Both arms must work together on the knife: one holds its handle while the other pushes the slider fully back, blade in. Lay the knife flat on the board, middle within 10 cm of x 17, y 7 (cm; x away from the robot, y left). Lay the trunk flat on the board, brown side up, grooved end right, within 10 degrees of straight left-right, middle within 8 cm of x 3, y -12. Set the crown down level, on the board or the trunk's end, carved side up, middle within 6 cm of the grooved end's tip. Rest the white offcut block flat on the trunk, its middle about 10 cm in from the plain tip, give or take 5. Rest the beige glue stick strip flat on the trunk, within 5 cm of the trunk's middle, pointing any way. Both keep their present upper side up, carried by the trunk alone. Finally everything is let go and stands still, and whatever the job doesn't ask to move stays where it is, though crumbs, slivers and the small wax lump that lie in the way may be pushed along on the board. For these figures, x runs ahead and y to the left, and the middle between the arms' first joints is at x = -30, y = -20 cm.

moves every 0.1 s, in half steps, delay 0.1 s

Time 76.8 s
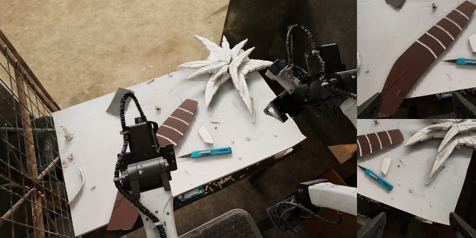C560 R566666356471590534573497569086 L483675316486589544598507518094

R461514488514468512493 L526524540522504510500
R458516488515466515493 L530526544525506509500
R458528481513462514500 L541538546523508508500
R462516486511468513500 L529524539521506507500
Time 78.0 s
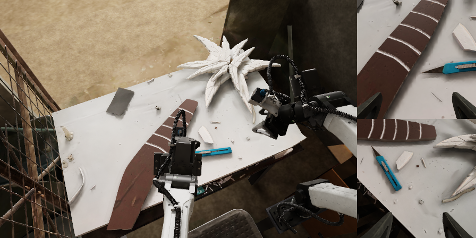C560 R556684349453584525542496591068 L502701327489582557599514499094

R456536480505462516494 L517506535520500502500
R449546476506456517494 L504482530520496502500
R444564469504448518491 L501482523515496502500
R444560469504448518494 L501490514509498500500
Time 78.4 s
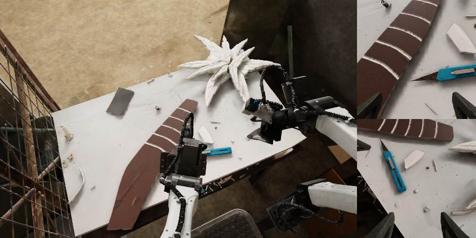C560 R552693345447583516526498597060 L504703330489579561599514499094

R453536478505458519500 L501492510507498499500
R456524480507462520500 L501494510506498501500
R459518480505466519500 L501496507
R461520476502470517500 L500498504
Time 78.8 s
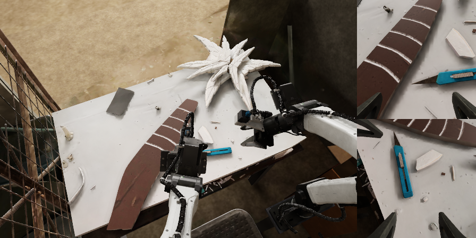C560 R548700343441580508509497600057 L504702331489577563599514500094

R466520474500474516500
R470514476498478515500
R476508478498480512500 L501504498
R476506478498482512500 L501504498
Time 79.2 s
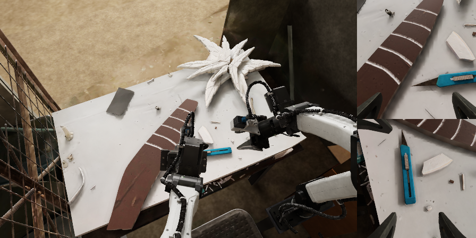C560 R546704341439579504500495600057 L504702331488576563599515500094

R477506476496482511500
R476508473495482513500
R476510473493484512500
R480504475494486511500
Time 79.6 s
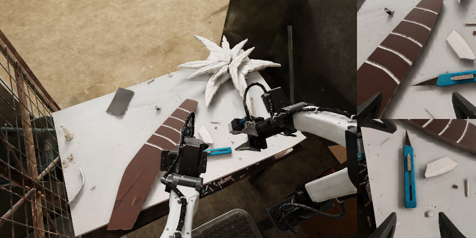C560 R544706341437578501495494600057 L504702331488577563599515500094

R483498477492490510500
R487496479492492510500
R487496479492492510500
R488496480492492510500
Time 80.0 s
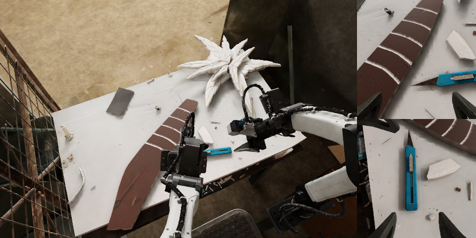C560 R544706340437577501493494600057 L504702331488577563599515500094

R489496478491494509500
R490496481492494507500
R494498485494496503500
R497500489
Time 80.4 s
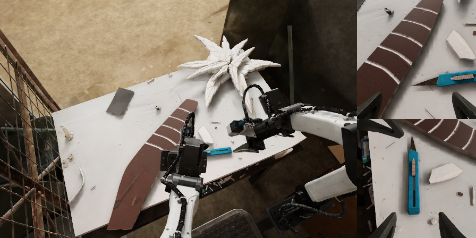C560 R542705339434575498491495599057 L504702331488577563599515500094

R501502494
R503502495
R503502495
R503502495
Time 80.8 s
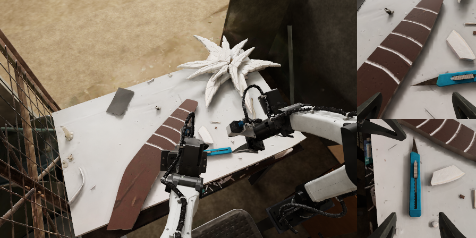C560 R542705338433575497490495599057 L504702331488577563599515500094

R502502496
hold
hold
hold
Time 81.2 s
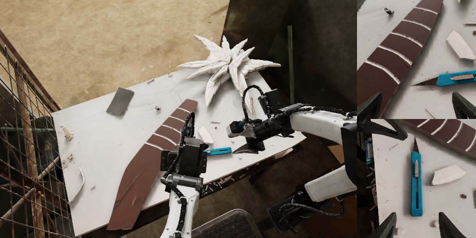C560 R542705338434575496490496599057 L504702331488577563599515500094

hold
R491518500 L499514511
R480532498500498500500 L495526522
R481532501 L496522523
R482526513506502501500 L493516528505498498500
R484518521510504503500 L496508532508498498500
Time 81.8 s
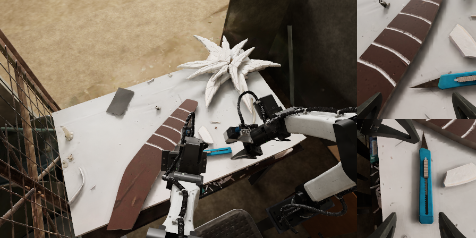C560 R540710334435575491487501599057 L505707333488578561599515500094

R484518521508504502500 L493512533508498498500
R488514521508506502500 L492506527505498498500
R490514522508506502500 L492500523508498498500
R493514521508504502500 L494498519508500498500
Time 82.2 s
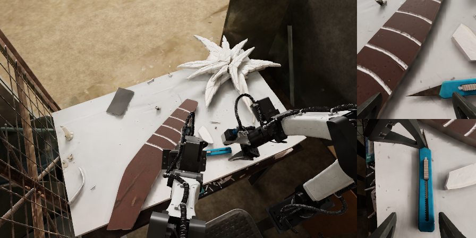C560 R539713334434575492487500599057 L505711335488578561599515500094

R493518521507504499500 L494500515506500497500
R496512520507504499500 L494502511
R497508519507504499500 L494508506
R497508519507504499500 L495514504
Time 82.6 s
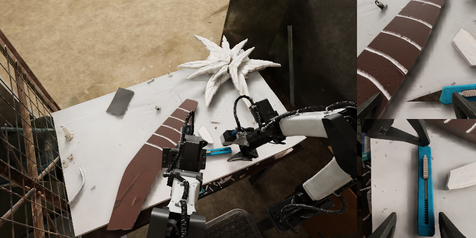C560 R538715334434575492487499599057 L505711337488577563599515501094

R498510517507504499500 L496514503
R498508517507504499500 L495510504
R499506518507504499500 L497502505
R499504518505504498481 L497498505
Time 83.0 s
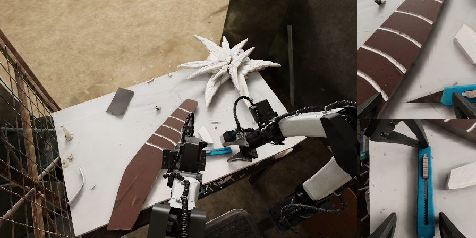C560 R538716334434575492487499599057 L505713337488577562599515501094

R499504518505504498481 L495500504
R499502518505504498490 L496500503
R500502516505504498500 L496500503
R498502515505504498500 L496502503
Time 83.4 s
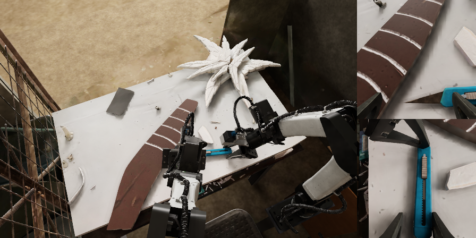C560 R538716335434575493487498599039 L504713337488577563599515501094

R499502513
R500502509503504499461
R502502505501502498461
R501502503500502500478
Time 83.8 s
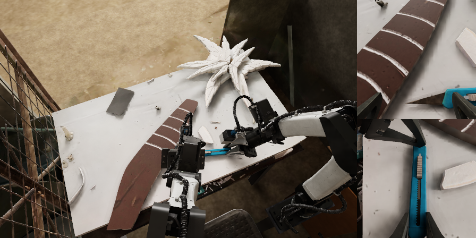C560 R538716336434575495489496599023 L504713337488577563599514502094

R502502501500500500478
R502502501500500500478
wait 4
L504506502499502502500
L507510504499506502500
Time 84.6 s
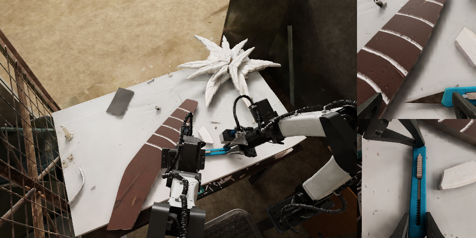C560 R538716337434575495489496599023 L504713337488577563599514501094

L522508505500506500500
L538506505
L549506502
L559506501
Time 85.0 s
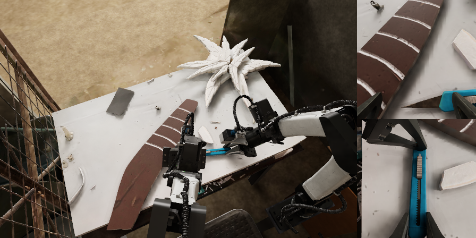C560 R538716337434575495489496599023 L507713339491575565599514498094

L558506498
L558508498493498501500
L555510496492500498500
L565512495490506492500
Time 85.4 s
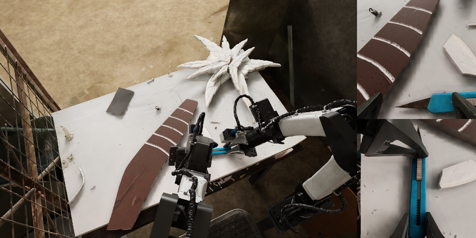C560 R538716337433575496490496599023 L510713340482573566598520504093

R500500496 L576514491491510488500
R498500495 L578514491489512487500
R498500495 L559512489489508491500
R500500496 L548512488488506493500
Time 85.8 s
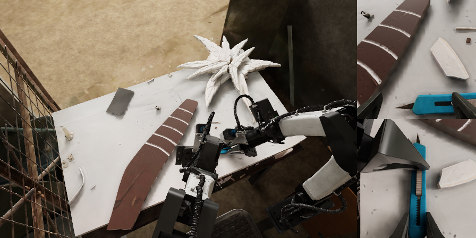C560 R538716337433575496490496599023 L516713341486573567598518502093

R500500496 L543512487489506494500
R498500495 L543510487489504496500
R500500496 L543510487489504496500
R500500496 L543510487488504498500
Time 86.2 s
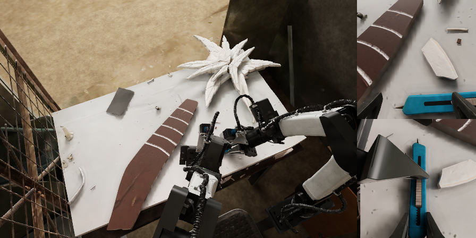C560 R538716337433575496490496599023 L520713341487573567599516501093

R498500495 L537510486489504499500
R498500495 L530510487489502499500
R500500496 L524510486489502499500
R500500496 L521510487489502499500
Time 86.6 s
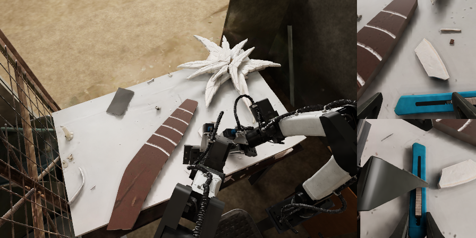C560 R538716337433575496490496599023 L522713341488573567599516501093

R500500496 L521510487489504499500
L521510487489504499500
L518508487491504500500
L511508488491502500500
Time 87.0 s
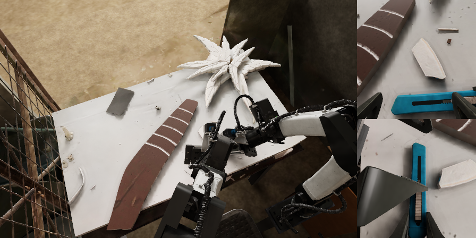C560 R538716337433575496490496599023 L524713341489574566599515500093

L506508489493502501500
L505508491
L505508491
L504508493
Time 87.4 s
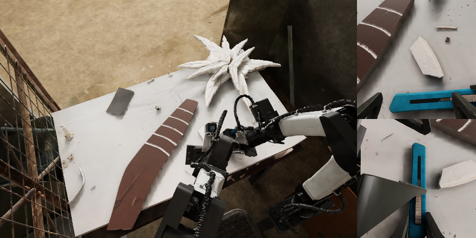C560 R538716337433575496489496599023 L524713340488575565599515501093

L504508493
L504508493
L504506493
L505506496
L505506496
L505504496
L505504496
L505504496
L505504496
L505504496
L505504496
L505504496
L505504496
L489488494
L474470493
L461454492
L446440495
L430420503508494502500
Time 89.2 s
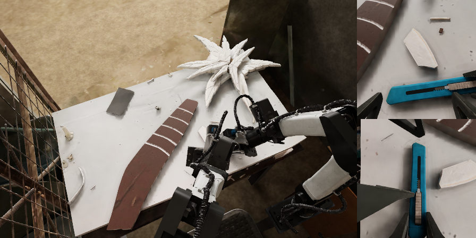C560 R538716337433574496489496599023 L525713336494581559599513492093

L421404511514488503500
R499478497 L423396512518488505500
R499456497 L423394515518488505500
R499434497 L418372507516484504500
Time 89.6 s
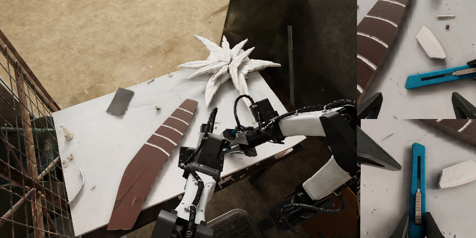C560 R538716336434575495489497599023 L518705333495582557599512491093

R497412505 L414354498512480502500
R492422510 L427376501513480505500
R473440512 L425394491511480506500
R456458510 L421414477503480506500
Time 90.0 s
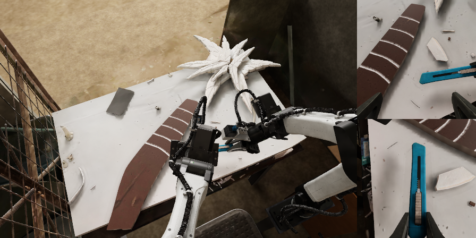C560 R538708336436576495488496599023 L512690331495582557599510494093

R442460518 L412410474503478506500
R426464530499506506490 L407396474509478505500
R415470538499508506490 L406396468511480504500
R408472543501510507490 L406406464509482505500
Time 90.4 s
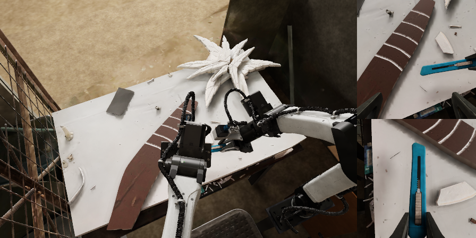C560 R529707336438578491484498599023 L504682325494586551600508499093

R402468549501510510490 L404416459508482507500
R399466551503512511490 L406420455506484506500
R399466551503510511490 L407426453507484508500
R398466549505510512490 L408424451507484508500
